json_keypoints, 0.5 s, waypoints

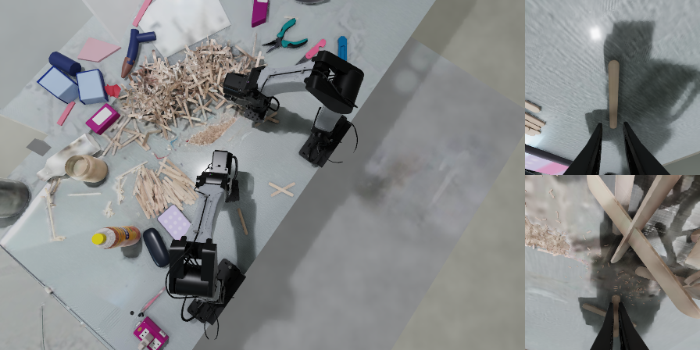R 223 -247 14, -2 0 -100, 23 -97 -1, 8. L 152 45 19, -2 3 -100, -77 -64 -1, 30. Camera 4 45 1093, 8 -12 -99, -81 -58 0
{"right": {"points": [225.9, -247.4, 134.3, 220.1, -233.2, 14.5, 226.6, -260.9, 14.3]}, "left": {"points": [154.6, 40.6, 138.7, 133.2, 29.0, 18.7, 171.3, 60.5, 19.0]}}

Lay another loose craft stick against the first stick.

{"right": {"points": [204.2, -105.4, 183.4, 201.0, -93.1, 63.5, 205.7, -116.9, 63.3]}, "left": {"points": [156.2, 139.9, 209.8, 136.2, 122.2, 89.8, 172.9, 161.3, 89.9]}}
